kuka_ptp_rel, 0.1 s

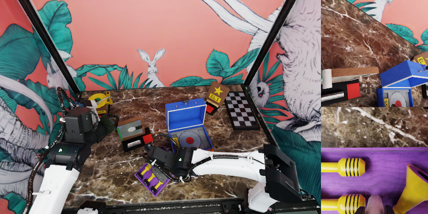R joints 71 97 69 -38 13 24, 170 53 101, 33 29 -90, 69 -72 2, 16. L joints -8 54 57 -34 12 -40, 303 220 284, 79 -33 -51, 8 -77 63, 27. Camera -86 54 827, 63 -3 -78, -6 -100 -1

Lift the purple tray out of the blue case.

R: PTP_REL {A1 -0.18, A2 0.31, A3 -0.25, A4 0.00, A5 -0.06, A6 0.14}
R: GRIP(0.0)
L: PTP_REL {A1 0.02, A2 0.04, A3 0.04, A4 -0.04, A5 0.13, A6 0.10}
L: GRIP(26.2)
